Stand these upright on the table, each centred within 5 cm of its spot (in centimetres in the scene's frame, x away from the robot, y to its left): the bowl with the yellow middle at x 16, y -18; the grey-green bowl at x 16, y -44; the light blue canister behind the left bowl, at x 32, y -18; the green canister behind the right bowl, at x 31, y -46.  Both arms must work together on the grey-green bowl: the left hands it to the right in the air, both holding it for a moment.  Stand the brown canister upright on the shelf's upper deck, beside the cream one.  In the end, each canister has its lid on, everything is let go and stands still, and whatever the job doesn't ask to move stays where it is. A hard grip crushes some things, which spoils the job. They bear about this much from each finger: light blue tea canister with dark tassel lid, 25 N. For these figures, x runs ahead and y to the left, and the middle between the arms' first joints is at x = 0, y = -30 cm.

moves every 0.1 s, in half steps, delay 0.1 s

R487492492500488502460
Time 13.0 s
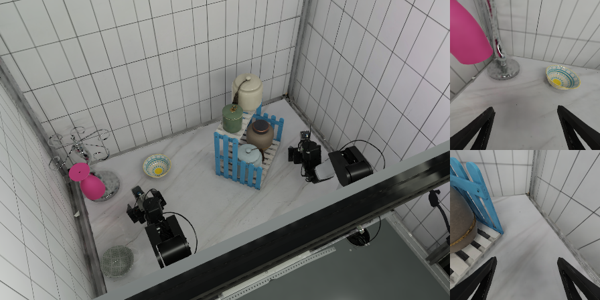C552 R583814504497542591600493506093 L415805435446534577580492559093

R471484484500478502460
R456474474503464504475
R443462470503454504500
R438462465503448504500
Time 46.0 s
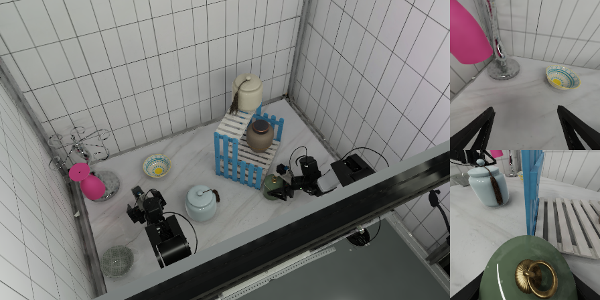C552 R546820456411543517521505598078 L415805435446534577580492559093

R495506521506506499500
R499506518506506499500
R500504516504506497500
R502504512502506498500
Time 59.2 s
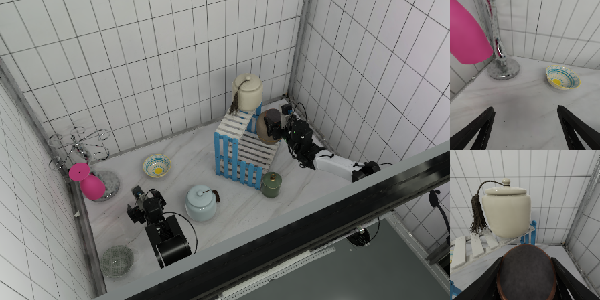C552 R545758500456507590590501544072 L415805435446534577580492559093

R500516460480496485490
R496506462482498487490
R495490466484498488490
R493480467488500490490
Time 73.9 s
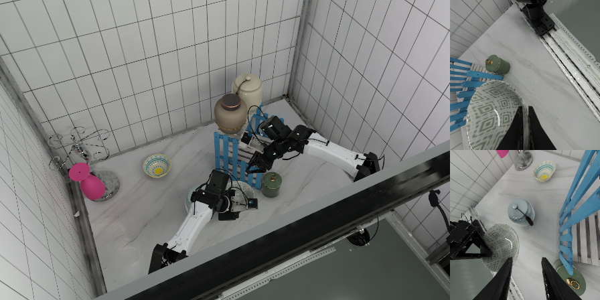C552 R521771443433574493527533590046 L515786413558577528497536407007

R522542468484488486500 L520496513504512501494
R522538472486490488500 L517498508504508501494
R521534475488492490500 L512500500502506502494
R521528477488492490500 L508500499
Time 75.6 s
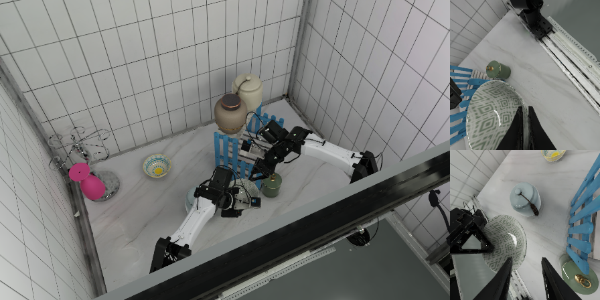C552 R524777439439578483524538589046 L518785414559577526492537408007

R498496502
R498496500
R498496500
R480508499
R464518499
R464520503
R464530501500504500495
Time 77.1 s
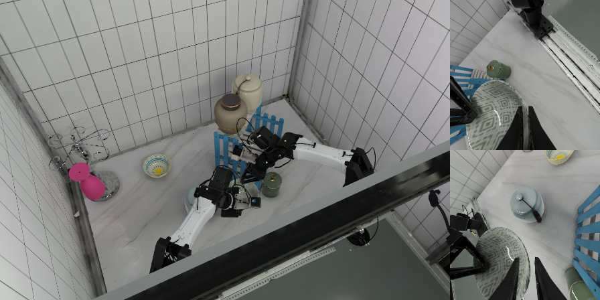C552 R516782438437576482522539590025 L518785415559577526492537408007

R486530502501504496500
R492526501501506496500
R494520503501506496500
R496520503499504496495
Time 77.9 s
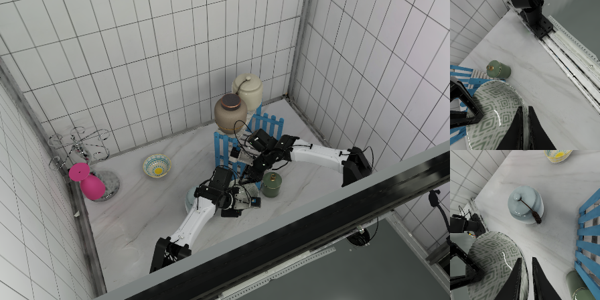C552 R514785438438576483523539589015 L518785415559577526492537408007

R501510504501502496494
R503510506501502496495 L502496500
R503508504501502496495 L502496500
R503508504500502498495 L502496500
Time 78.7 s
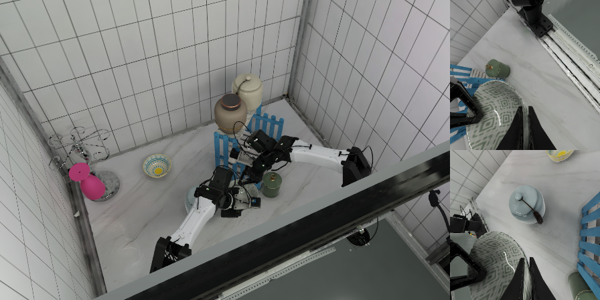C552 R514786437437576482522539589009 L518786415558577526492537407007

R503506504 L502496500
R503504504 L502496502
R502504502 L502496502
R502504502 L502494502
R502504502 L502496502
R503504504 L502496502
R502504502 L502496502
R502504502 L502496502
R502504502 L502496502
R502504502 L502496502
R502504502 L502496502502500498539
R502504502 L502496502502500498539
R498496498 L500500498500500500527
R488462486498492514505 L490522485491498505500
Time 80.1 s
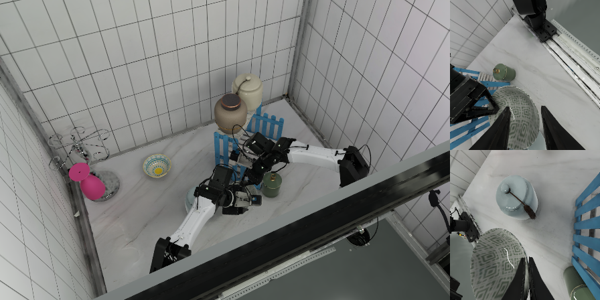C552 R516792439444582487530535589007 L520782417562573529492543410045

R482448485497492521500 L485532482485496510500
R482450485497492519500 L485534482485496510500
R482452487497492519500 L472514478487496510500
R484458488496492517500 L462494475489498508500
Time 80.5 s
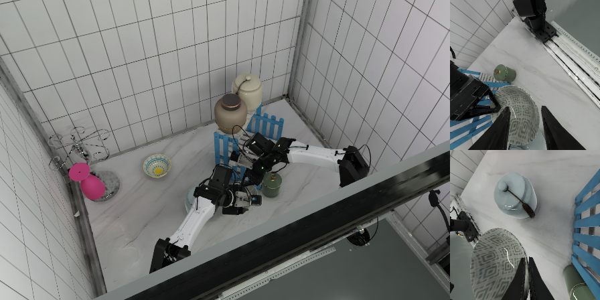C552 R516791439443581487529535589007 L519782416562574528492541409045

R488472490498494512500 L446468476493496507500
R493488493499496506500 L435440481498494502500
R495498497 L445438486
L442452492500492500500
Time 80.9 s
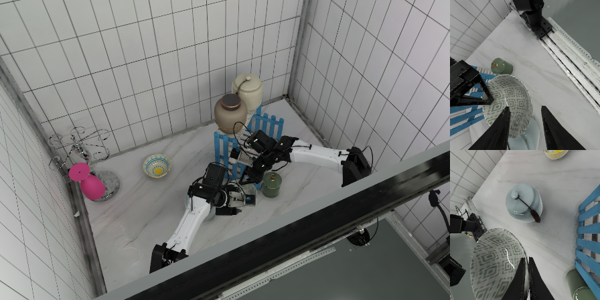C552 R514787438439577484525538589007 L512778414558576528494539408045

L437472499496486501500
L426484517496476501500
L421488528498472500500
L425492539500468500500
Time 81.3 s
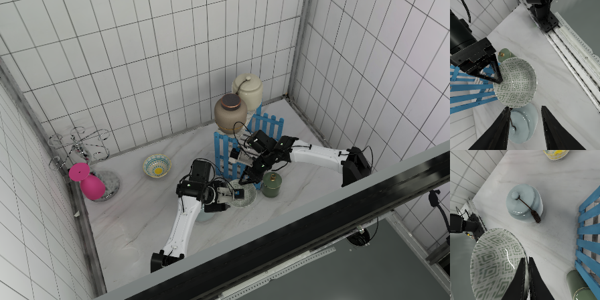C552 R514786438439577484525538589007 L501774415555577533503538408045

L430498547502466500500
L434506556502464500500
L431514567502460500500
L430526573500456502500
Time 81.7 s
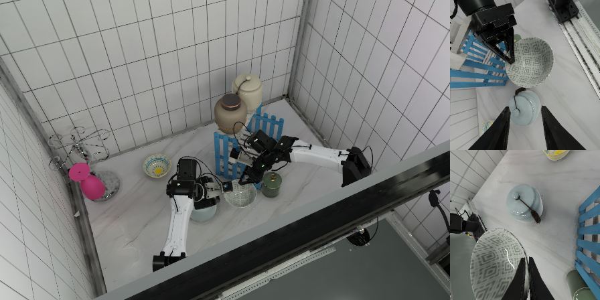C552 R514786438438577484525538589007 L490773421549576542517539410045

L428532575500454502500
R518512499500508498500 L431538577500452502500
R536522499500516498500 L429540577498450502500
R560534497500526498500 L427542580500448502500
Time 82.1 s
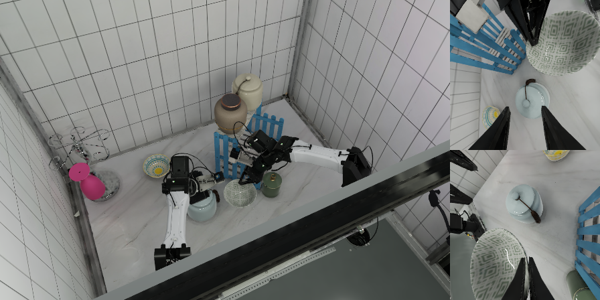C552 R514787438438577485525538589007 L481777431540576551534540415045

R578544496499534496500 L427542582500448502500
R579544500500540498500 L427542580500446502500
R576546505500544498500 L425542582502446502500
R576548509500546498500 L425542580502446502500
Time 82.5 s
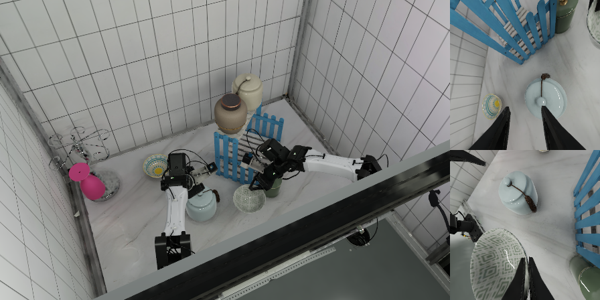C552 R525792434437577492535538586007 L473782441528577558551539424045

R577550513500546498500 L423542578505446503500
R577550513500546498500 L423544578505446503500
R577552513500546498500 L423542578505446503500
R575554513500546498500 L423542578505446503500
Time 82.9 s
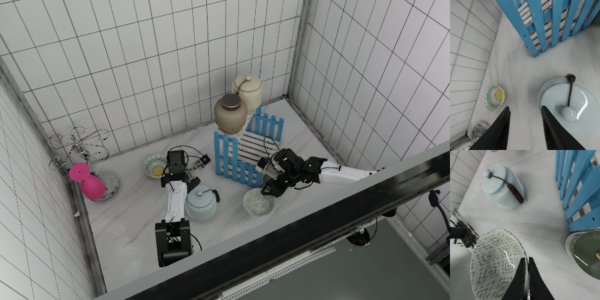C552 R537797433436577504550538578007 L465790451514578562566539436045

R577556513501546496500 L421538578507446503500
R575560513501546496500 L421532580511446504500
R573566513499544496500 L421530580513444504500
R561572513499538494500 L423534578513444504500
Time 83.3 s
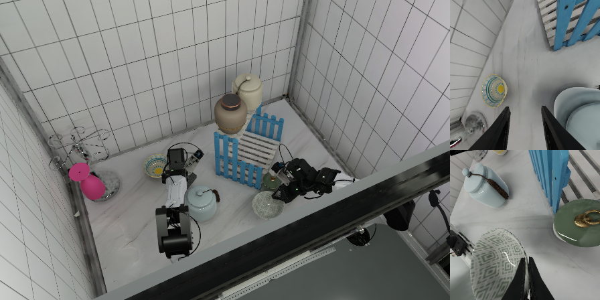C552 R547804433437576516563538568007 L457799460500579562578539451045

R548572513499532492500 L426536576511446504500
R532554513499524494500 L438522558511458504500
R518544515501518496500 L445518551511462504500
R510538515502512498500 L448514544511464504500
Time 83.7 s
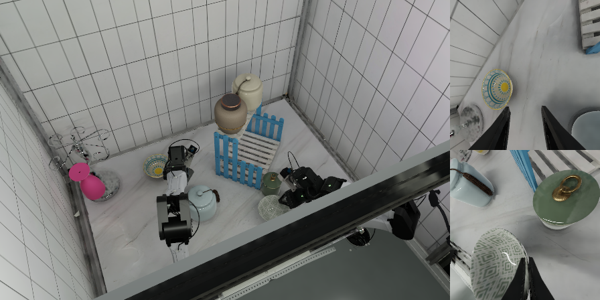C552 R553812432440577522571538560007 L451806468488578561585540466045

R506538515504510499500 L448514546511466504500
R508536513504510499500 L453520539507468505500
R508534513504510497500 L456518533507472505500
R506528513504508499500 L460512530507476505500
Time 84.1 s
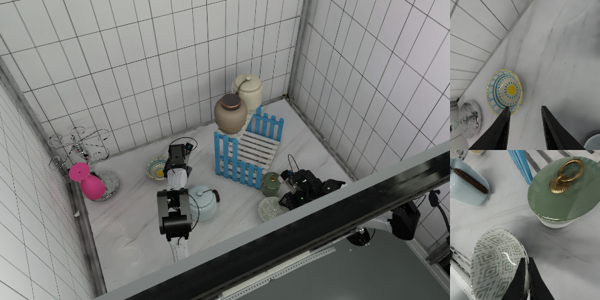C552 R554815433440577523571538559007 L447809473480577560588541477045

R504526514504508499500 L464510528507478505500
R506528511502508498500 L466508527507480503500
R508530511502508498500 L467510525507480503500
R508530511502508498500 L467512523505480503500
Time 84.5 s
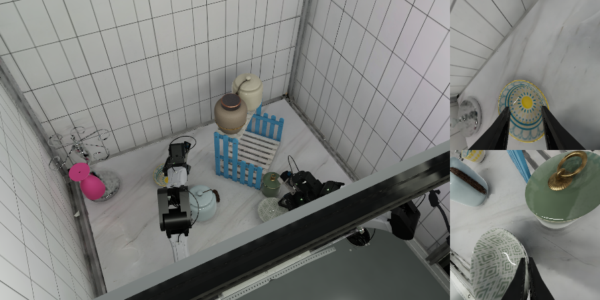C552 R553817433440576524571538559007 L445811475476577559589541482045

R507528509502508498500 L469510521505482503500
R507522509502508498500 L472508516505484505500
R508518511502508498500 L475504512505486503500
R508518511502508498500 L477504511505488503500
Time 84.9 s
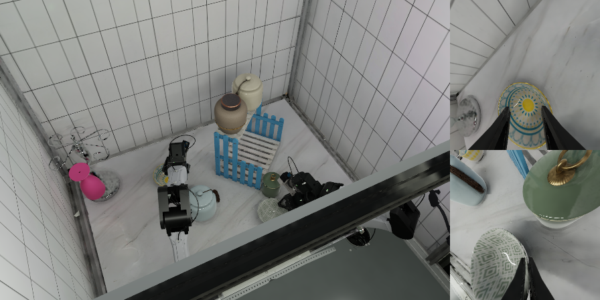C552 R553819433439576524571538559007 L443812477474577559590542486045

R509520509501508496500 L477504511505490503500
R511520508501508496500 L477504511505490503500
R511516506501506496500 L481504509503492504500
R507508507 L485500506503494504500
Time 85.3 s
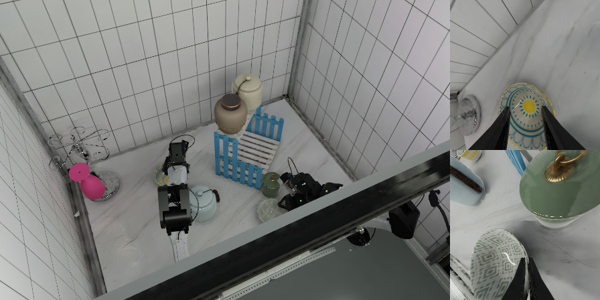C552 R554820433440576524572538558007 L442813478472576559590542488045

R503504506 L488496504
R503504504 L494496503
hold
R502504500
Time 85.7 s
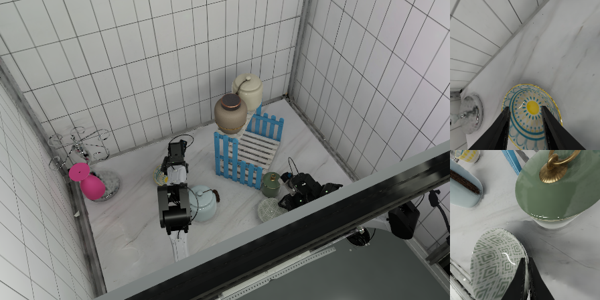C552 R554821434440576526573538557007 L440812478470575559589544491045

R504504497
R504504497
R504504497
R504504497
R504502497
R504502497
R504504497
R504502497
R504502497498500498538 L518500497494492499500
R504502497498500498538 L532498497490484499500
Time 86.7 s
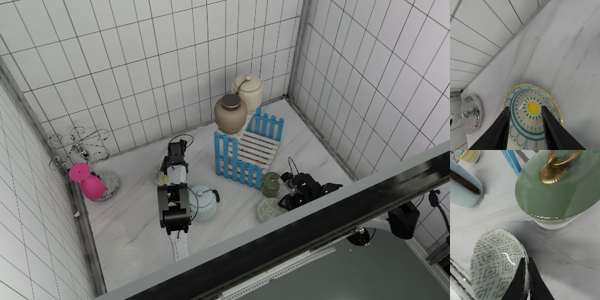C552 R554820434440576526573538557014 L440812478469575559590544491045

R502504498498500498524 L546498495484474500500
R502504498 L561504491478470499500
R502502498 L550526481476470500500
R502504498 L528548470476472500500
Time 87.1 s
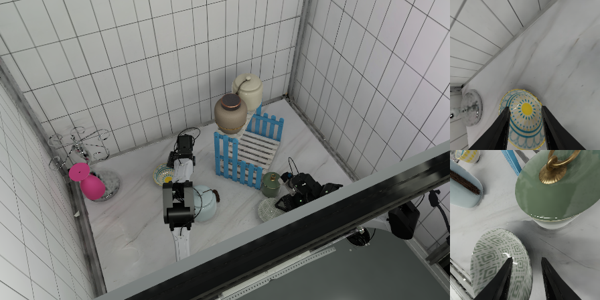C552 R554820434440576526573538557045 L447809482465577554590543498045

L500570462478478501500
L487576468484486502500
L484564476490492503494
L485556480494494503494
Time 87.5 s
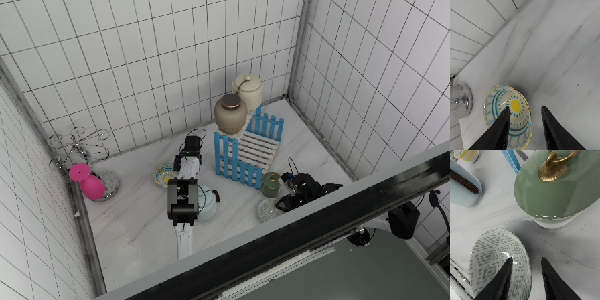C552 R554821434441576526573538557045 L450818480461581545590543502044

L484548486496494503488
L486546488498496502488
L488536488498496502488
L492526487496496503488
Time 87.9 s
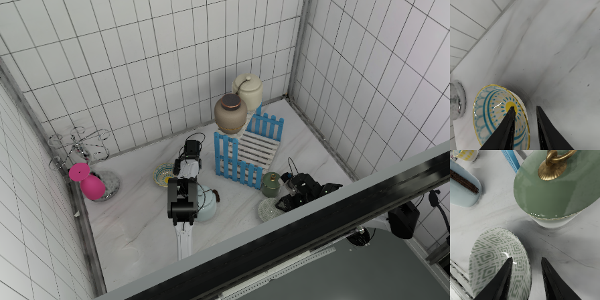C552 R554821434441577526573538557045 L449823479461581544590543502028

L494516489496498503488
L494514489496498503488
L496514488496498501491
L500516486494498501493
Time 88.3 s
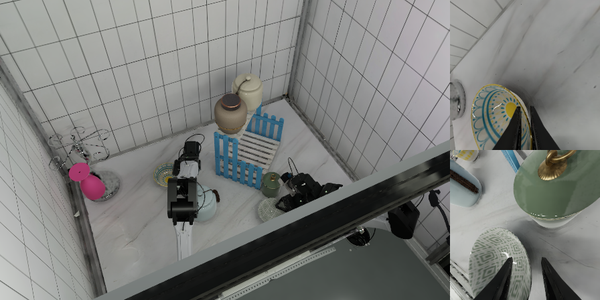C552 R554821434441577526573538557045 L448824479459580544590544504010

L500516486494500499495
L502516486494500499495
L502516486494500499495
L502516486494500499495
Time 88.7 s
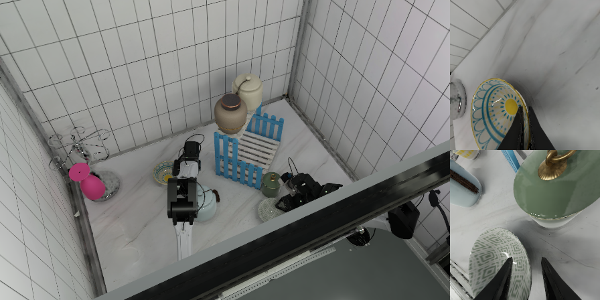C552 R554821434441577526573538557045 L447824480458579545590544505006

R502478502 L502500486491500497504
R503456504 L502484486491500497500
R503426506 L498456486493500497500
R501404506 L494428489494500499500
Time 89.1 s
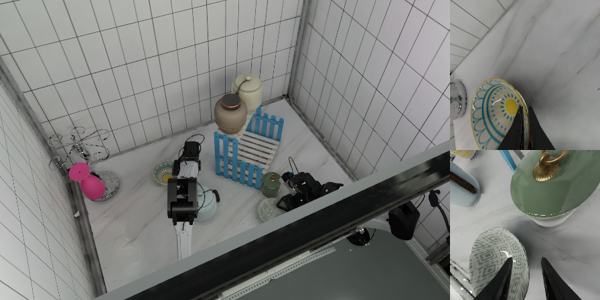C552 R555819435442577526575537555045 L447824479458579544589545505006

R504412501 L495420493
R509432495 L494416499
R511452490499494494500 L491412509510500501500
R509460491499494496500 L490408518514500502500
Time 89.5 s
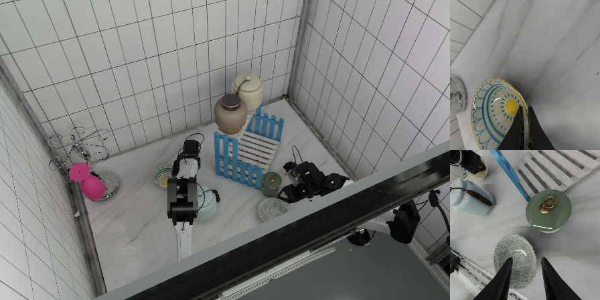C552 R555805436441576528575538555045 L447824475460584536590543500006

R505470493500494498500 L489408524518500501500
R503474495 L490408528521500503500
R501474496 L491408532523500505500
R499470496 L491408532523500505500
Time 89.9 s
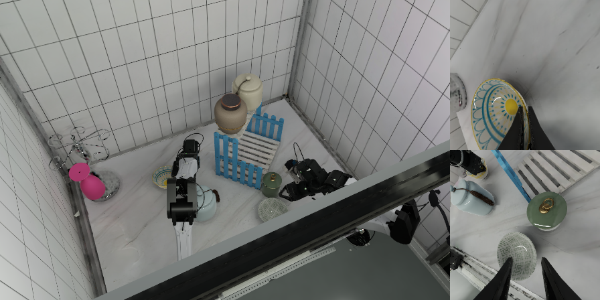C552 R556802436442577527575538554045 L447824474461586534591542499006

R497468496 L491408532523500505500
R498470498 L491408534523500505500
R500470498 L491414534523500505500
R498474498 L492430529521500505500
